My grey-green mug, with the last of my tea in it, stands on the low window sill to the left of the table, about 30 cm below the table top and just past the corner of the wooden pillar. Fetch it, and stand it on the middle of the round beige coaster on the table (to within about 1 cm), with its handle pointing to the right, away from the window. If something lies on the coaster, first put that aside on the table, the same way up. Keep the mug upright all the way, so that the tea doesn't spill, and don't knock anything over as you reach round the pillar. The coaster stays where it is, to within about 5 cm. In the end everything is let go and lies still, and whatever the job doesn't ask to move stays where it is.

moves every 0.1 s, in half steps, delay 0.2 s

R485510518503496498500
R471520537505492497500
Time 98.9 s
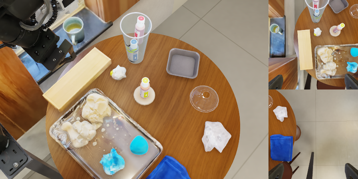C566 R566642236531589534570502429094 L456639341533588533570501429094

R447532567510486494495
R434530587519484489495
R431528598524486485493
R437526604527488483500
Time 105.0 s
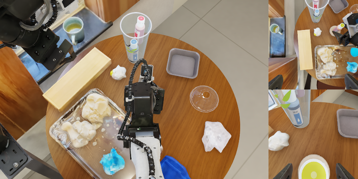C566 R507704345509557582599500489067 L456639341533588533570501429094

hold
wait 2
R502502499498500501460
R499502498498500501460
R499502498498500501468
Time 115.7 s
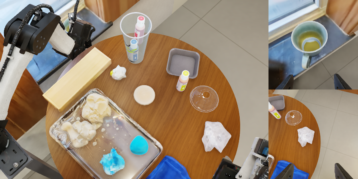C566 R558669279530571564590501457063 L436760431481566573597502523062

L483498515511490498500
L485498514509490499500
L484498512509490499500
L484498512509492499500
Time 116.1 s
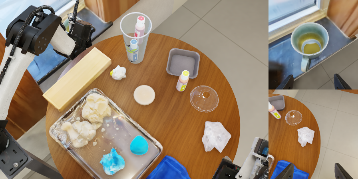C566 R558669279530571564590501457063 L436761432481565574597501524062

L485500509506494499500
L488502507504494500500
L493500504
hold
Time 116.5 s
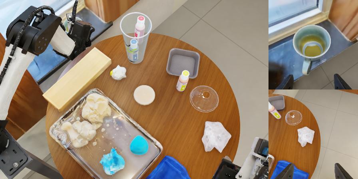C566 R558669279530571564590501457063 L435761433479563575596500527062

hold
hold
hold
L498522508
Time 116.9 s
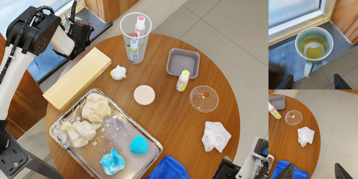C566 R558669279530571564590501457063 L434761434477562575596500529062

L495538515498498501500
L494540513
L488540507
L487534506497496502500
L491532508
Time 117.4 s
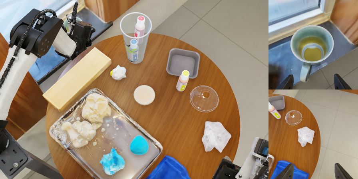C566 R558669279530571564590501457063 L434765436477561576596499529062

L491530505
L491528501496496500500
L490522499494496501500
L490520499494496501500
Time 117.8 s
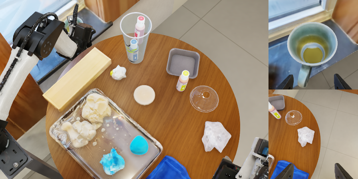C566 R558669279530571564590501457063 L434769438477561576595499530062

L489524497493498504500
L487530494491498505500
L487534489490498503500
L487528489490498503500
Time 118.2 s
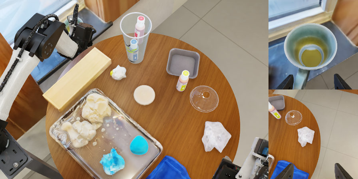C566 R558669279530571564590501457063 L434770439476560577595497532062

L488520488490498503500
L489514490490498503500
L491514489491500505500
L492512491491500505500
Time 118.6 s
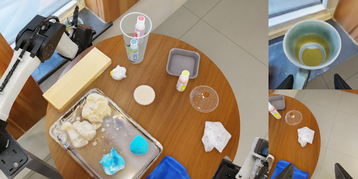C566 R558669279530571564590501457063 L433773439476560576595497532062

L491512489491500505500
L492512491491500505500
L493510492493500504500
L495506496
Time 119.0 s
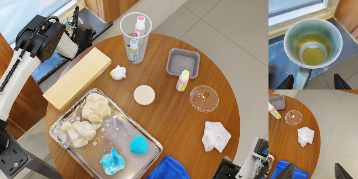C566 R558669279530571564590501457063 L433773439475561575595498532062

L497504499
L499502498
hold
hold
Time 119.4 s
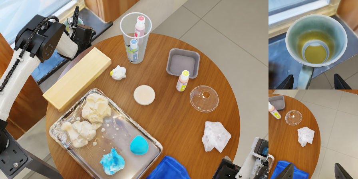C566 R558669279530571564590501457063 L432774438474562574594500533062

L500500500500500500460
L500500500500500500460
L500500500500500500460
L503500501502502499477
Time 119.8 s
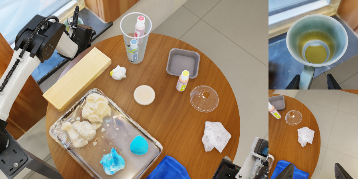C566 R558669279530571564590501457063 L432774438474562574594500533032

L503500501501500497484
L504500500501500497484
L504500500501502497484
L504500500
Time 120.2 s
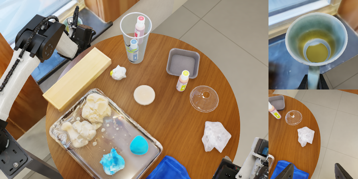C566 R558669279530571564590501457063 L432774438473562574594501533016

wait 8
L505480501500500500490
L508460502
L513432502498500504490
L516404504494500506490
L520372509497498507490
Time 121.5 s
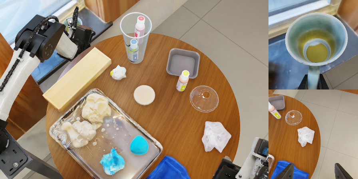C566 R558669279530571564590501457063 L431774437474562574595501533016

L526342519505494504490
L535304528513492502490
L542274535521490499490
L541258533525486499490
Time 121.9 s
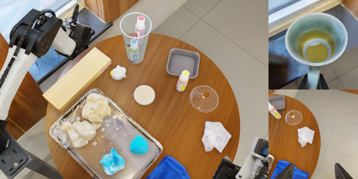C566 R558669279530571564590501457063 L431767430473571565595509530016

L533256527525484499490
L523266514523482503490
L512278504519480505490
L507284496516480507490
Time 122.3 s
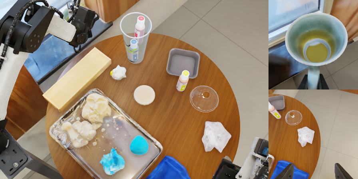C566 R558669279530571564590501457063 L439741432475569567595504531016

L505282492517480508490
L508274493517480508490
L511260498522480505490
L516248495524480504490
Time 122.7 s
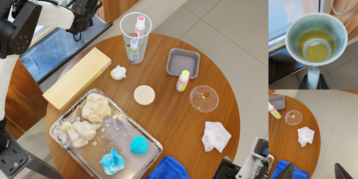C566 R558669279530571564590501457063 L441725429472571565594506534016

L514246484526480505490
L516256460525478506490
L513272436521478508490
L509294408519488507490
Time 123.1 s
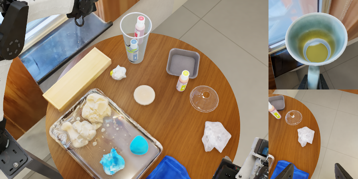C566 R558669279530571564590501457063 L446703427470571564593505537016

L504310387519498507490
L498334373521504508490
L495356365523508507490
L496388362521508508490
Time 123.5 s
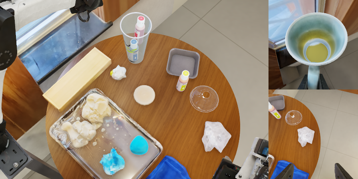C566 R558669279530571564590501457063 L454685414472571565594504535016

L500408365520508506490
L502418368522508505490
L499422372524506504490
L496420374525506503490
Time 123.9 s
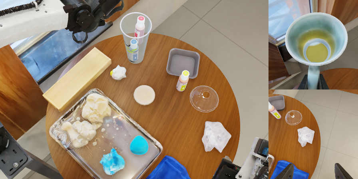C566 R558669279530571564590501457063 L461678388481572567598505522016

L494420378526506501490
L492422379526506501490
L488424381526506501490
L495436391525506503490
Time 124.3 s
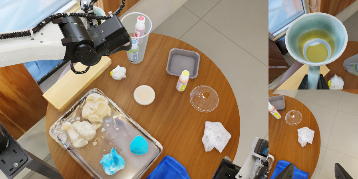C566 R558669279530571564590501457063 L468677365490572569599504510016

L497448403525506503490
L501460432525504503490
L507470454528502504490
L511478479526502505490
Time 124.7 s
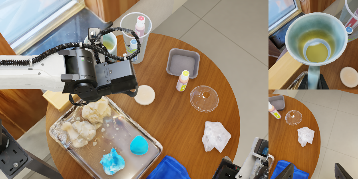C566 R558669279530571564590501457063 L474676346499572569600501501016

L512480493527502507490
L509470504528502504490
L511460510528502500490
L507452515528500500490
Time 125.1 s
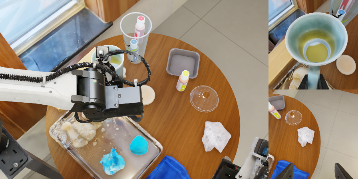C566 R558669279530571564590501457063 L478682338500572569600503497016

L503446520528498497490
L498442520528498497490
L496440521528500497490
L497438523528500497490
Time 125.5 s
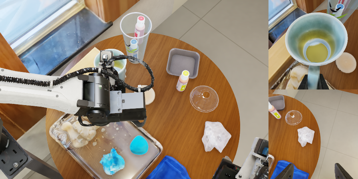C566 R558669279530571564590501457063 L479684337500572569600504496016

L496438521528500500490
L496442521527500498490
L494446520523498500490
L488458519520498502490
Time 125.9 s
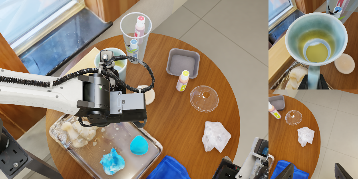C566 R558669279530571564590501457063 L481682338501570571600502496016

L486466516515498502490
L488474512513498502490
L492480507507500500490
L496486505
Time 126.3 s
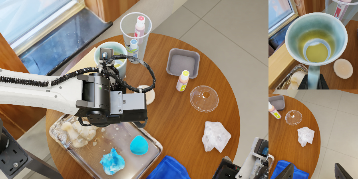C566 R558669279530571564590501457063 L480678339500565576600504497016

L501494502
hold
L502504499
L502504499
